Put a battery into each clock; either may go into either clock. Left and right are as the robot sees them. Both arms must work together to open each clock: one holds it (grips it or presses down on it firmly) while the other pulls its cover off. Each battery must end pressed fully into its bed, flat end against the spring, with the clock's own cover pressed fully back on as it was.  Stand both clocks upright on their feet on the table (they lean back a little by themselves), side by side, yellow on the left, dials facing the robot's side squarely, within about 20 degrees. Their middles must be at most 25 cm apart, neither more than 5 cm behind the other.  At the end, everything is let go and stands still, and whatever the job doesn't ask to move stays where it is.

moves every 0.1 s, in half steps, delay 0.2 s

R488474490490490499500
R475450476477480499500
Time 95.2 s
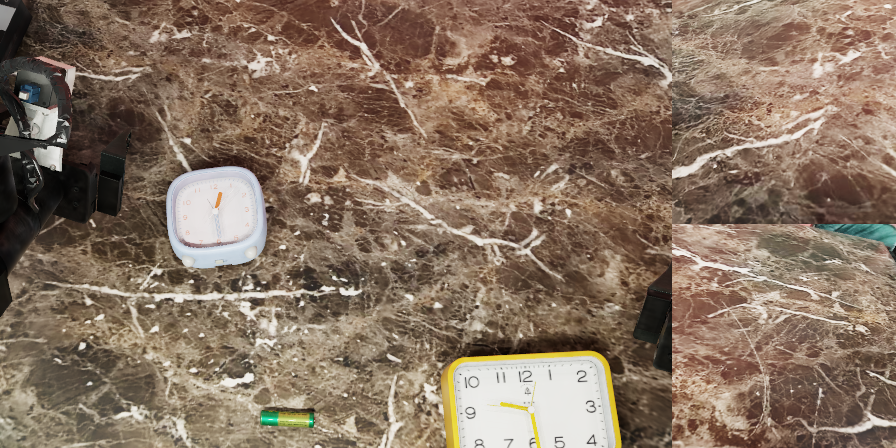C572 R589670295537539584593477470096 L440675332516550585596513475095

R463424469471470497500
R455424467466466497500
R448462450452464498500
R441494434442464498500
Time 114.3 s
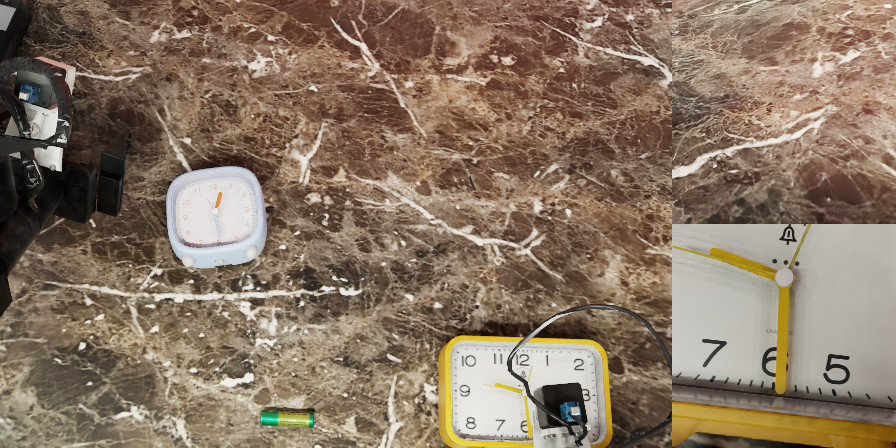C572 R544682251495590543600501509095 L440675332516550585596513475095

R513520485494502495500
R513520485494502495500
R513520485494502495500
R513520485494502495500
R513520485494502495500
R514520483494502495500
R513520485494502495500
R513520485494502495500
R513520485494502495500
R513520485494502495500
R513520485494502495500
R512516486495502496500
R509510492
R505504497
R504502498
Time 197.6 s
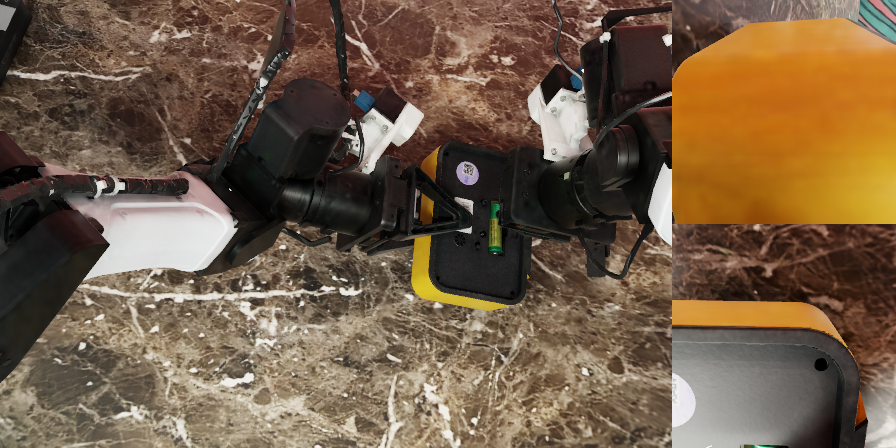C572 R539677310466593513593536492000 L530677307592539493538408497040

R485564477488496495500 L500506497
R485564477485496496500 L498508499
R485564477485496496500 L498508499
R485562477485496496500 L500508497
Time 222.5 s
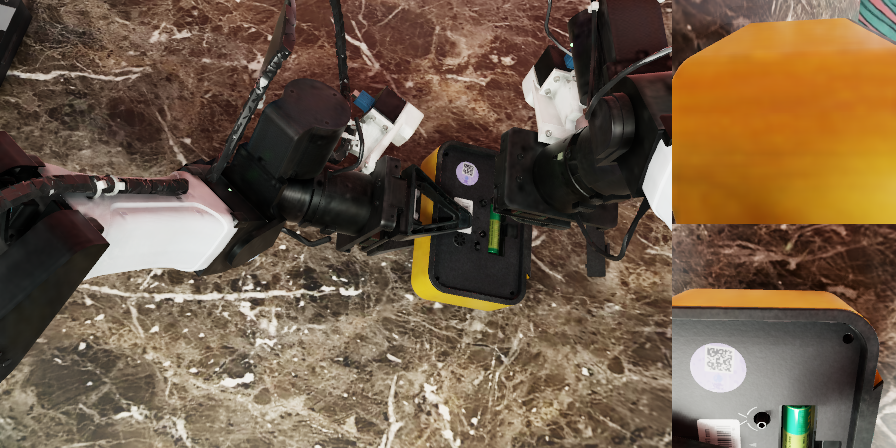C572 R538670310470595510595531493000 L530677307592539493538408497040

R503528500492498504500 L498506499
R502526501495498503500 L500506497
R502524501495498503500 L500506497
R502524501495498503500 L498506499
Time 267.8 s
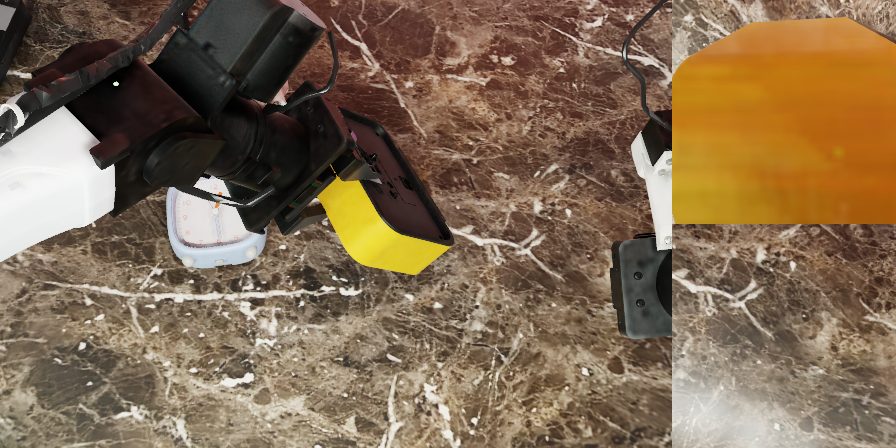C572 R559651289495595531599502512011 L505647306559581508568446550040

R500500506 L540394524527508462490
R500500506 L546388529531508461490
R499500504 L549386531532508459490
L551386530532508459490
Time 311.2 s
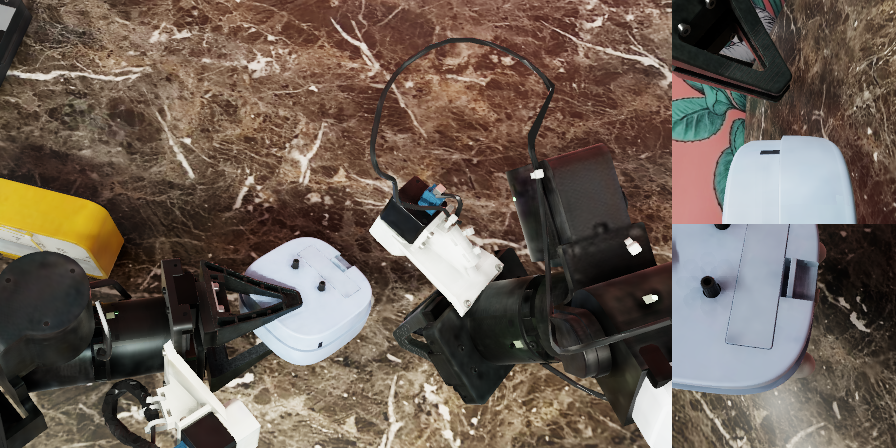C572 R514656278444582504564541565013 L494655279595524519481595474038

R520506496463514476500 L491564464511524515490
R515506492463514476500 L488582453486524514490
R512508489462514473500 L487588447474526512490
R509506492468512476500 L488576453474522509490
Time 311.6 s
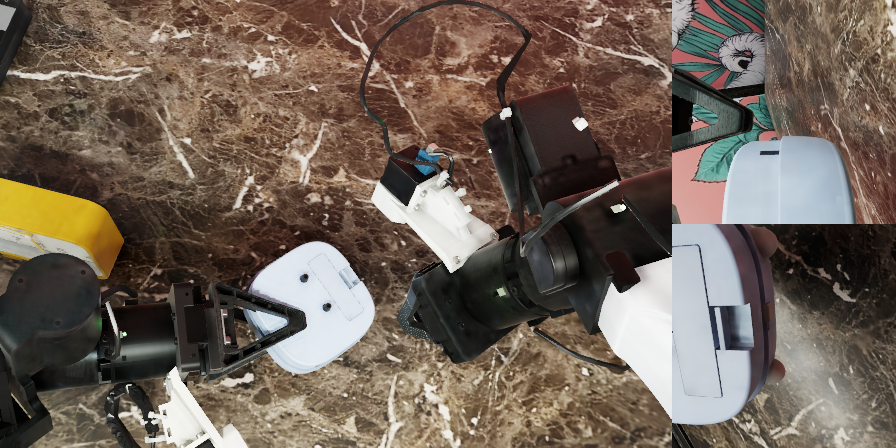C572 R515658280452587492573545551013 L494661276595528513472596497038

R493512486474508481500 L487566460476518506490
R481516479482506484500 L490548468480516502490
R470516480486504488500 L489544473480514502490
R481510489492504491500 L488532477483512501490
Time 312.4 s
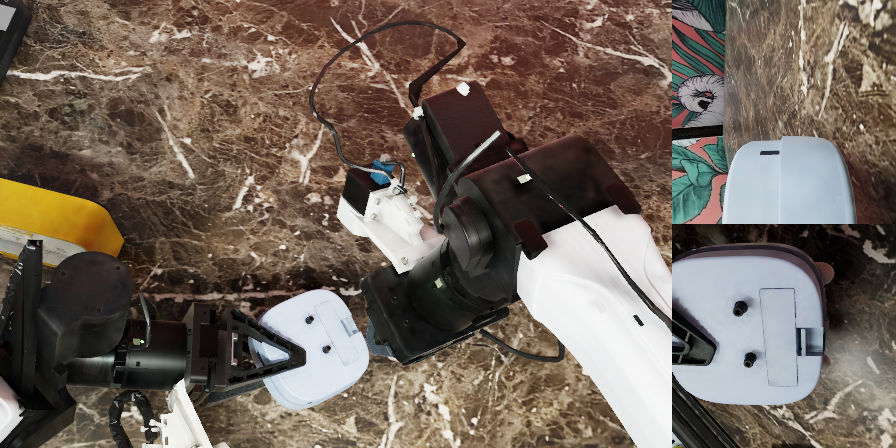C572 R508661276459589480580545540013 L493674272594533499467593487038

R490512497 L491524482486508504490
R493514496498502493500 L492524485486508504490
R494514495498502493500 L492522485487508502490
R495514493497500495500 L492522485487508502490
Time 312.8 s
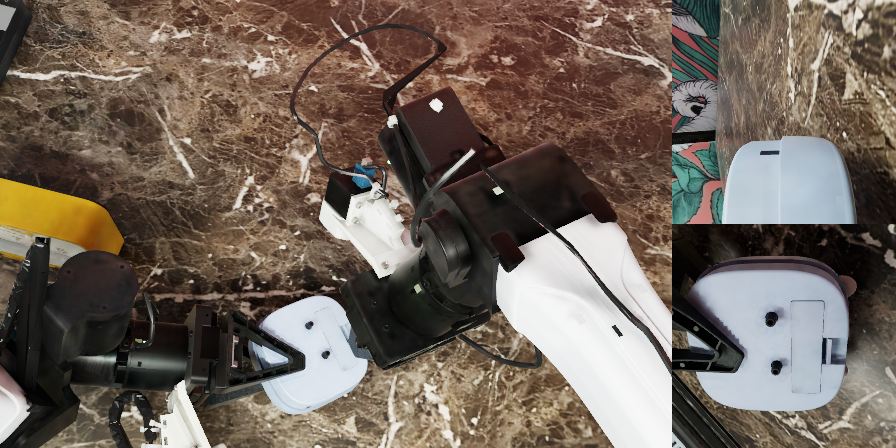C572 R505661275459589481580545540013 L493676271594534496466593485038

R501514496497500495500 L491518482489506504490
R507512498497500495500 L491514482489506504490
R508512499497500495500 L491512482490506502490
R508512499497500495500 L491512482490506502490
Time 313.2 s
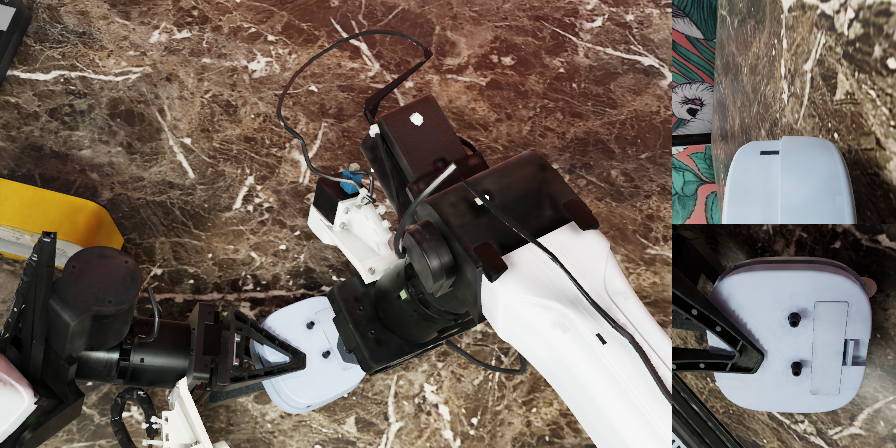C572 R503661274459589481580545540013 L493678272594534495466592484038

R508512499497500495500 L491512482490506502490
R508512499497500495500 L491512482490504502490
R510512498497500495500 L491514482490504505490
R510512498497500495500 L490514484490504505490
R510512498497500495500 L490514484490504505490
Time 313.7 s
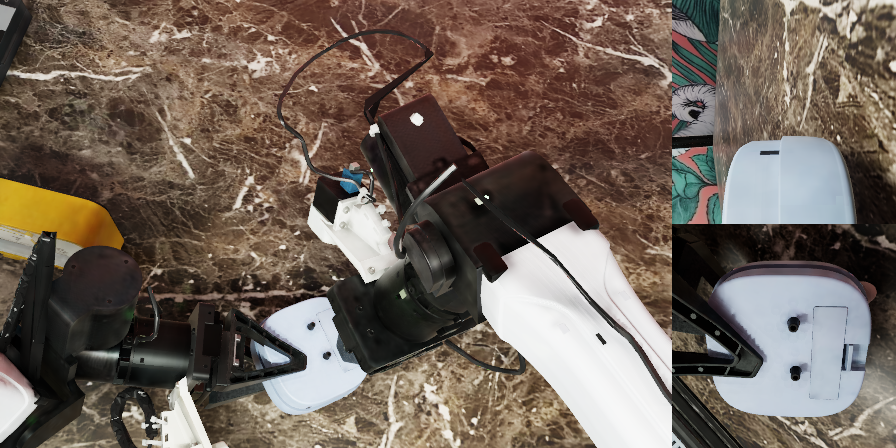C572 R503661275459589481580545540013 L493677271594533494466593484038

R508510499497500495500 L490514484490504505490
R508510499 L490514484490504505490
R508508499 L490514487490502505490
R506504500 L490514487492502504490
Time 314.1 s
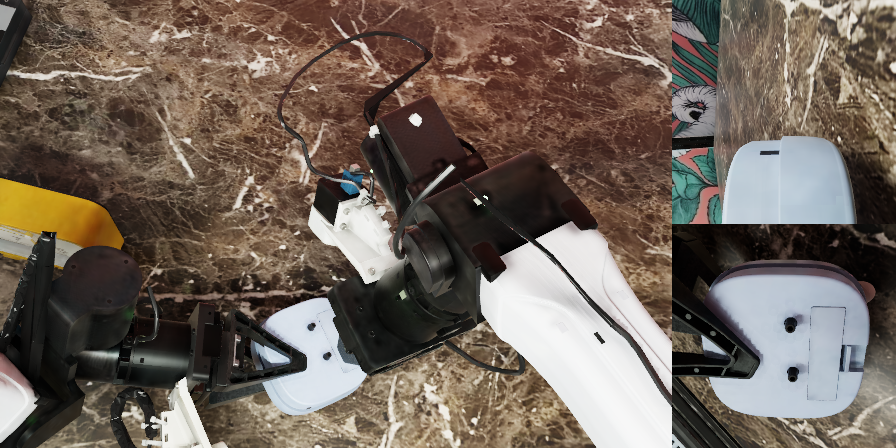C572 R503662274460590481580545539013 L493677271594533494466593484038

R506504500 L492514488492502504490
R506504500 L492512488492502504490
R506504500 L491512489493502505490
R506504500 L491512489493500505490
R506502500 L491512489493500505490
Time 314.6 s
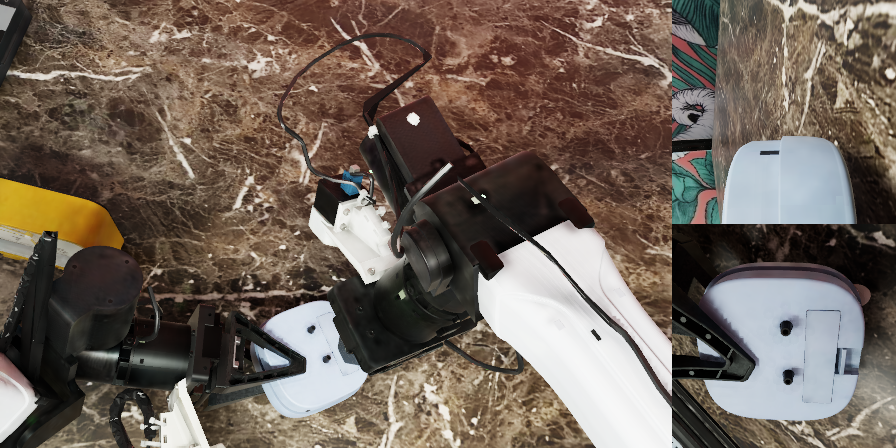C572 R504662274460590480581544539013 L493677271594534493466593484038

R506502500 L492512491493500505490
R506500500 L492512491493500505490
R503498500 L492512491493500505490
R503498500 L491512489493500505490
R503498500 L492512491493500505490
R503498500 L492512491493500505490
R503498500 L492510491495500503490
R503498500 L492516491495500503490
L492522491495500503490
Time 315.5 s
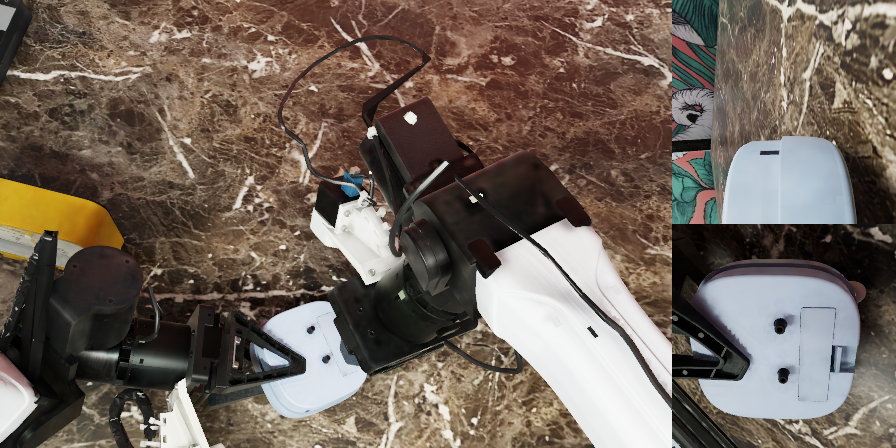C572 R504663274461590480581544539013 L493678271594534493466592484038

R502496501 L492522491495500503490
L491520489493500505490
R500498503 L489520488492500506490
R500496503 L489520488492500506490
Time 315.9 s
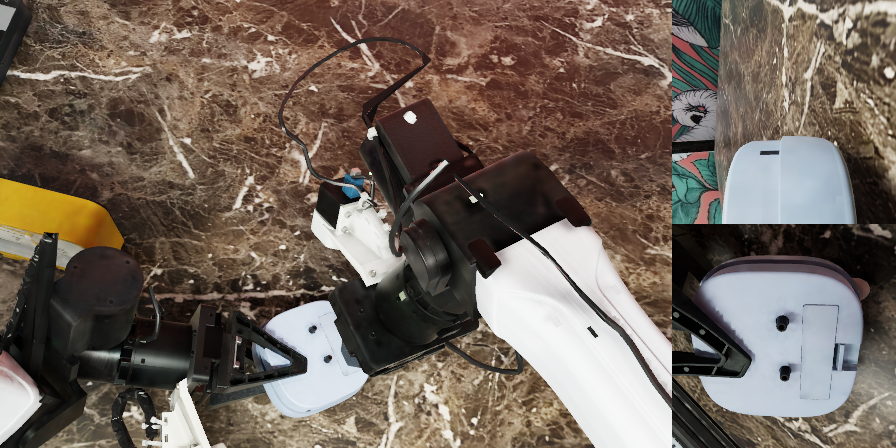C572 R504663274462590479581544539013 L493678271594532493467593485038

R500498503 L489520488492500506490
R500498503 L489520488491500508490
R500498503 L489520488491500508490
R500496503 L489520488492500506490
R500498503 L489520488492500506490
R500496503 L489520488492500506490
R500496503 L489520488492500506490
R500496503 L489520488492500506490
R500496503 L489520488491500508490
R500498503 L491520489491500508490
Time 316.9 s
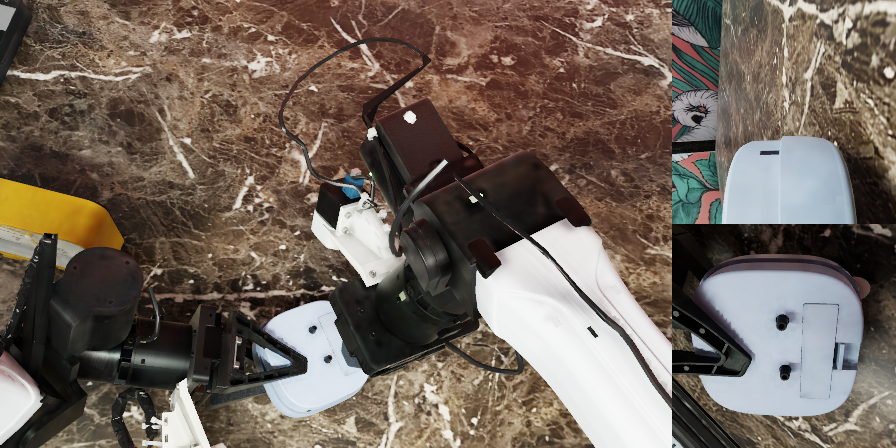C572 R504663274462590479581544539013 L493678271594532493467593485038

R500498503 L491518492491500508490
R499498502 L491518492491500508490
R497496503 L491518492491500508490
R497498503 L492518491491498508490
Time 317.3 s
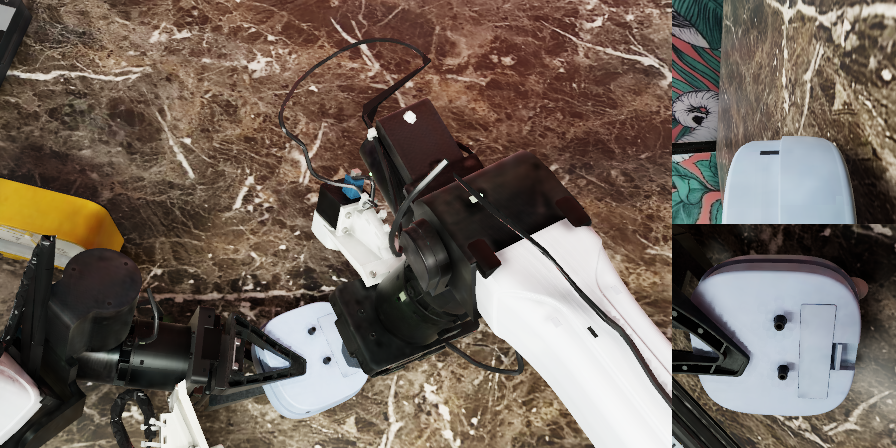C572 R504663274462590479581544539013 L493678270594532492467593485038

R499496504 L492518491491498508490
R499496504 L492518494491498508490
R497498503 L492518494491498508490
R497496503 L494518492491498508490
R497496503 L494518492491498508490
R499496504 L492518494491498508490
R499496504 L492518494491498508490
R496514520503500503500 L494518492491498508490
R494526535505500504500 L494518492491498508490
R492526538506500505500 L492518494491498508490
R491528535508498506500 L492518494491498508490
R491524526509498508500 L492518494491498508490
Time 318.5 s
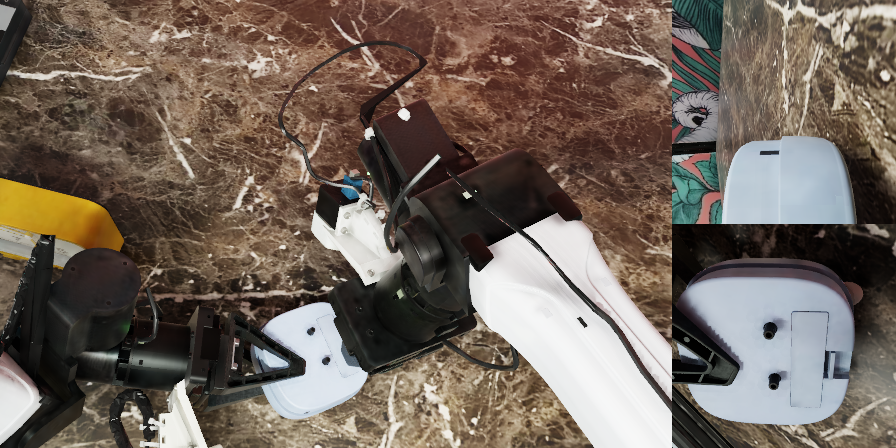C572 R504667276462590478582543537013 L493678270594532492467593485038

R489524522509498508500 L494518492491498508490
R493524515506498505500 L494518492491498508490
R496526507 L492518494492498506490
R497526503 L492518494492498506490
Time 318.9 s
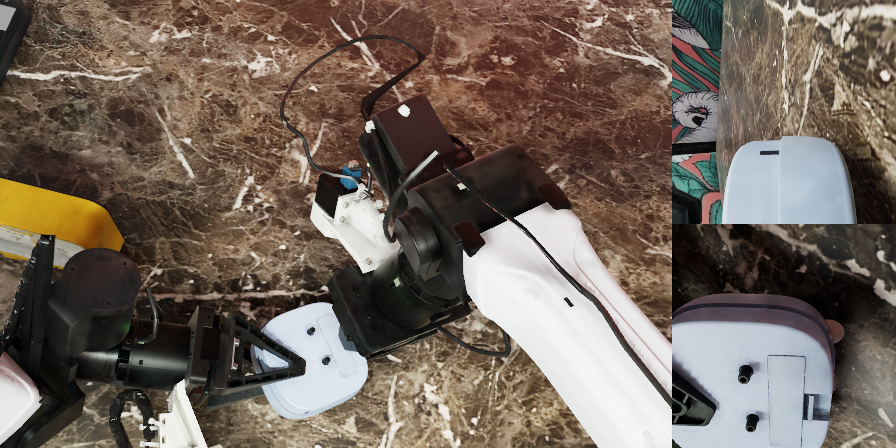C572 R503670278461590481581544539013 L493678270594532492467593485038

R499526502 L492518494492498506490
R499526502 L492518494491498508490
R499528502 L494518492491498508490
R499524502 L494518492491498508490
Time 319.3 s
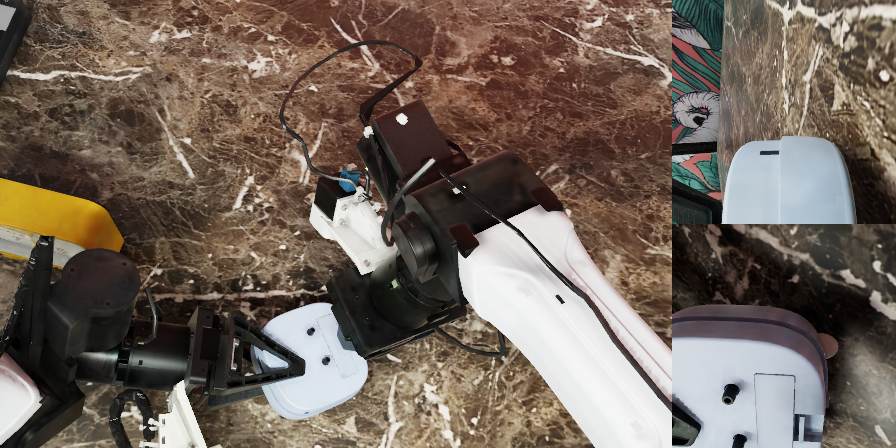C572 R503673279461590481581544539013 L493678270595532492468593485038

R499518502 L492518494491498508490
R497512503 L492518494491498508490
R499510502 L492518494491498508490
R500510500 L494518492491498508490
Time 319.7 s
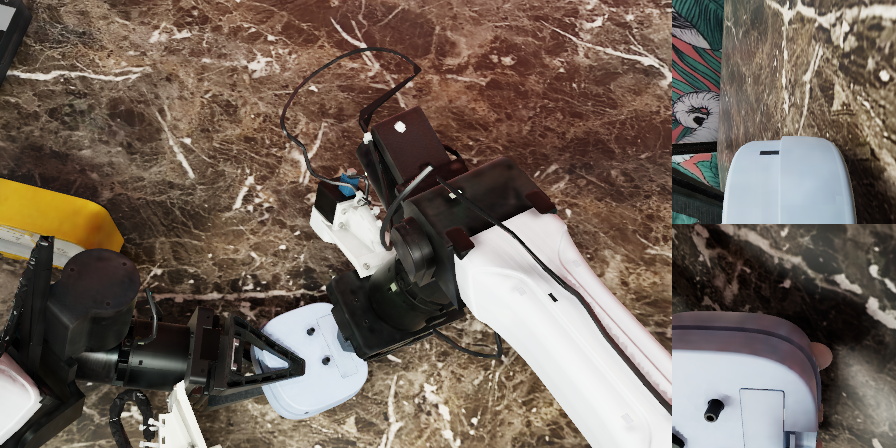C572 R503674279461590481581544539013 L493678270595532492468593485038

R500508500 L494518492491498508490
R500508500 L494516495492498506490
R498508499 L494516495492498506490
R498508499 L494516495492498506490
R500508500 L494516495492498506490
R500508500 L494516495492498506490
R500508500 L495516493492498506490
R500508500 L494516495492498506490
R498508499 L494516495491498508490
R500508497 L492516494491498508490
R500506497 L494516495492498506490
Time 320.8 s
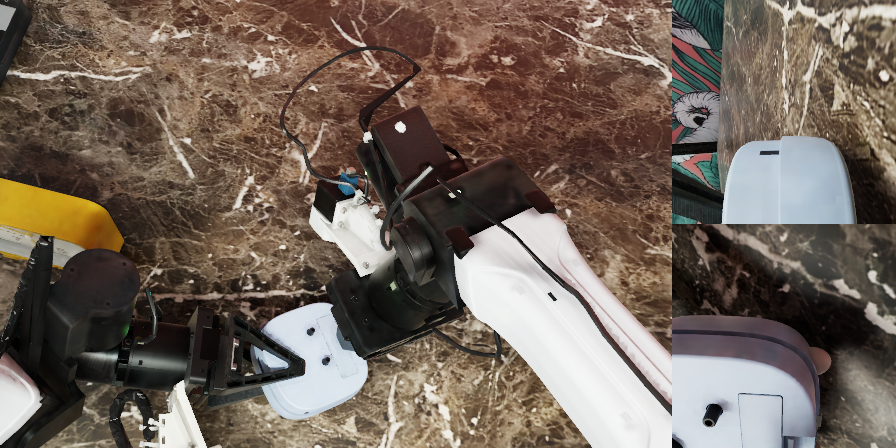C572 R503675279461590481581544540013 L493678270595531492468593485038

R500506497 L494516495492498506490
R498504499 L494514495492498506490
R498504499 L494516495492498506490
R498504499 L494516495492498506490
R498504499 L494514495492498506490
R498504499 L494516495492498506490
R498504499 L494514495492498506490
R500504497 L494514495492498506490
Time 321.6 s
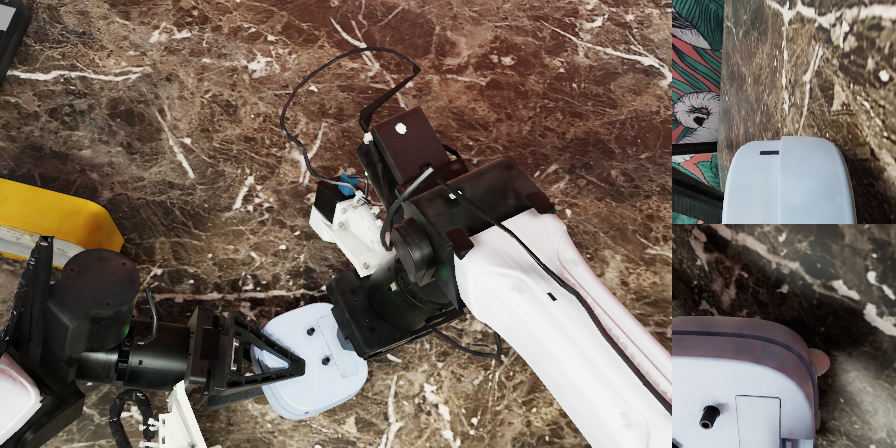C572 R503675279461590481581544540013 L493678270595531492468593485038

L494514495494498508490
L494514495492498506490
L494516495492498506490
L494516495492498506490
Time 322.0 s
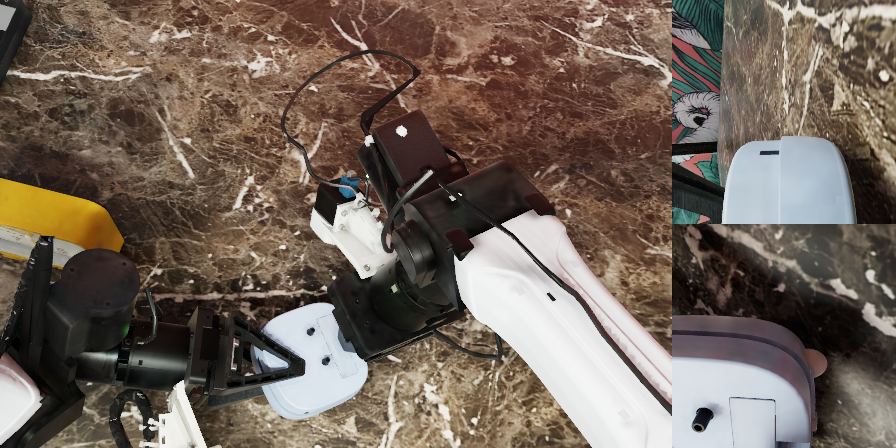C572 R503676279461590481581544540013 L493678270595531492468593485038

R497504500 L494514495494498508490
R497510500 L494516495492498506490
R497516500 L494516495492498506490
R497516500 L494514495492498506490
R496510502 L494516495492498506490
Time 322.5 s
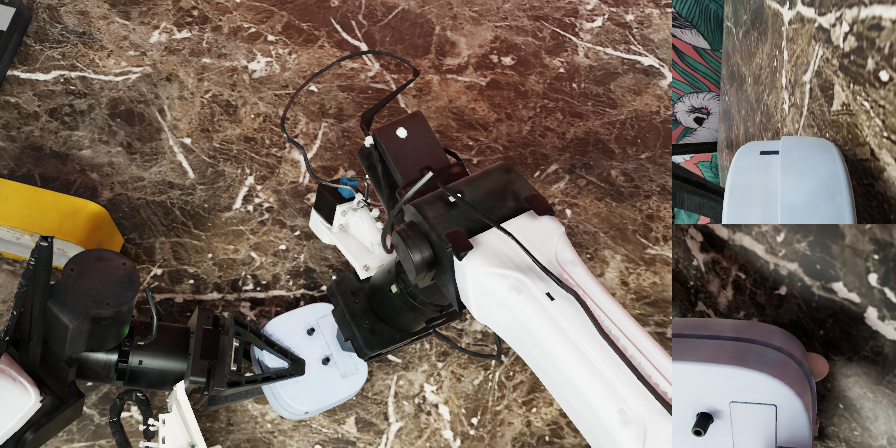C572 R503677279460590481580544540013 L493678270595531492468593485038

R496504502 L494514495492498506490
R497504503 L494514495494498508490
R497506503 L494514495494498508490
R496504502 L494514495492498506490
R496504502 L494514495492498506490
R496504502 L494516495494498508490
R497504503 L495514493494498508490
R497504503 L494514495492498506490
R497504503 L494514495492498506490
R497504503 L494514495492498506490
R497504503 L494514495492498506490
R499504502 L494514495492498506490
R499504502 L494514495494498508490
R502504501 L494514495494498508490
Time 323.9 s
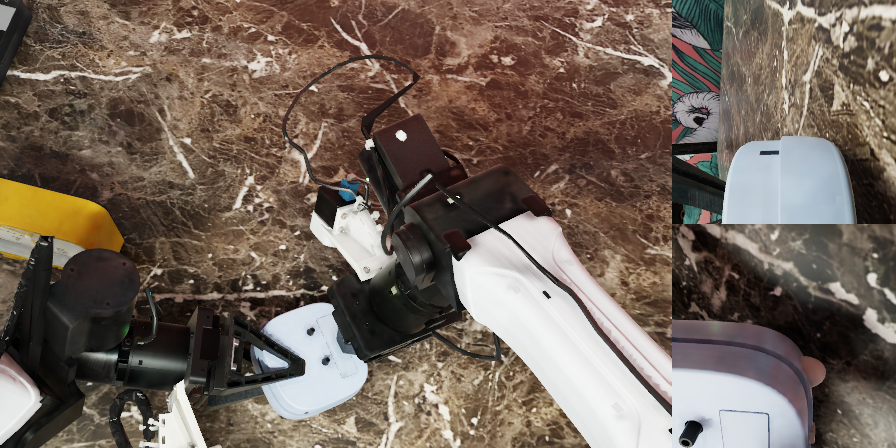C572 R503678279460589480580545539013 L493678270595531492468593485038

R502504501 L494514495494498508490
R502504501 L494514495494498508490
R502504501 L494514495494498508490
R502504501 L494514495494498508490
R502504501 L494514495494498508490
R502504501 L494514495494498508490
R502504501 L494514495494498508490
R503504503 L494514495495498506490
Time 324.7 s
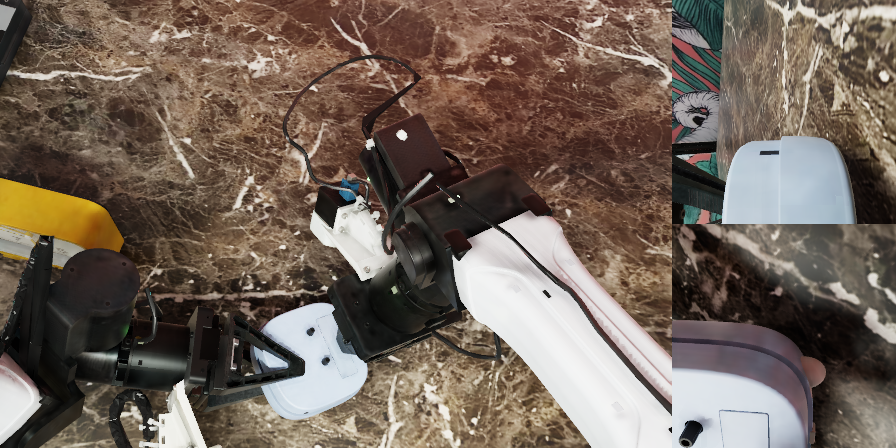C572 R503678279459589480580545539013 L493678270595532492467593485038

R503504503 L495514496495498506490
R503504503 L495514496495498506490
R503504503 L494514498495498506490
R503504503501500498488 L494514498495498506490
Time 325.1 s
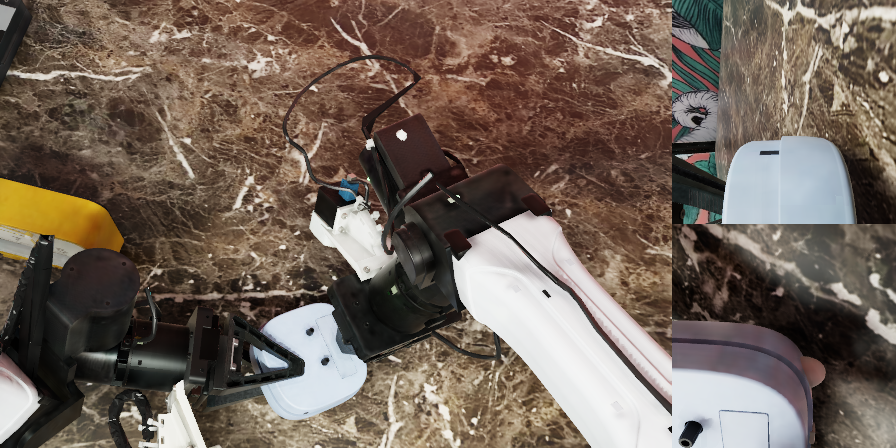C572 R503678279459589480580545539013 L493678270594532492467593484038

R503504503501500498488 L494514498495498506490
R502504501 L495514496495498506490
L494514498495498506490
L494514498495498506490
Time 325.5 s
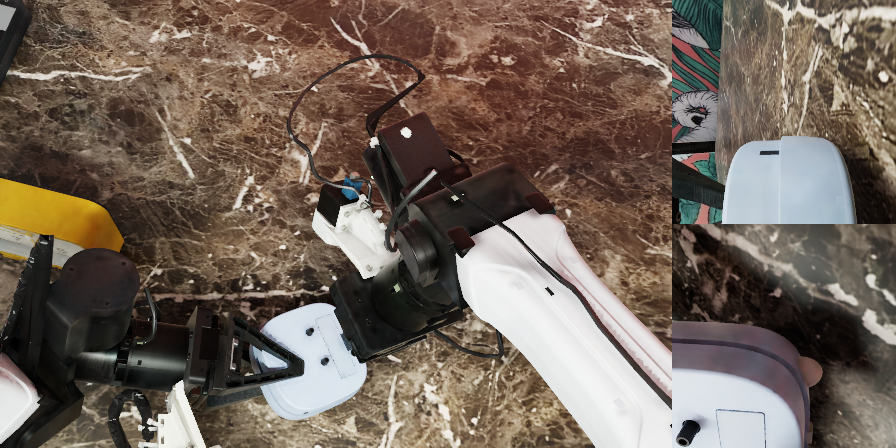C572 R503678279458589480580546538001 L492678270594532492467593484038

L494514498495498506490
L495514496495498506490
L495514496495498506490
L494514498495498506490
L496514499495498506490
L496514499495498506490
L494514498495498506490
L494514498495498506490
L495514496495498506490
R504482501 L495514496495498506490
R507462504 L494514498495498506490
R510444503 L496514499495498506490
R512428508 L494514498495498506490
R512426508 L495514496495498506490
R509430505 L494514498495498506490
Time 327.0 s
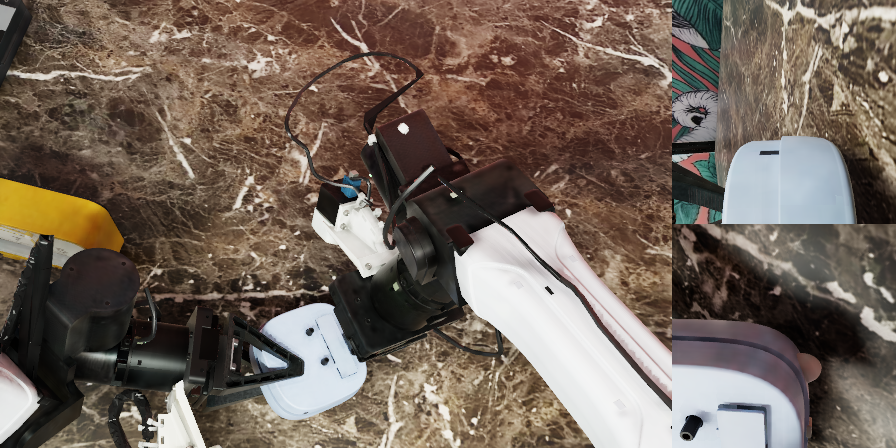C572 R504676279461590480581544539001 L492678270594532492467593484038

R532442496506500490500 L496514499495498506490
R553452490512500476500 L496514499495498506490
R567460489517498467500 L495514496495498506490
R576464488521498463500 L495514496495498506490
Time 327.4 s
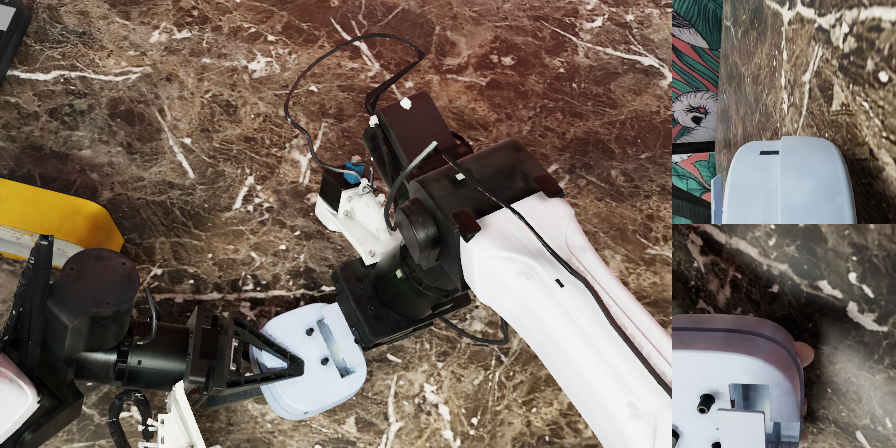C572 R506673281466592481583539540001 L492678270594532492467593484038

R580476486522498458500 L496514499495498506490
R581486488523500457500 L496514499495498506490
R579494491523500457500 L496514499495498506490
R571494497528500458500 L494514498495498506490
